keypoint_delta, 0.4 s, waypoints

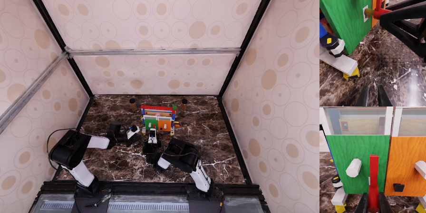R -47 787 440, 5 8 100, 100 1 -5, 15. L -150 838 429, 82 50 28, 35 -4 -94, 17. Camera 885, -1 77 64, 100 1 0

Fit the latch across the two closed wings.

R499502500513501499484500500 L500500500502500496499500504
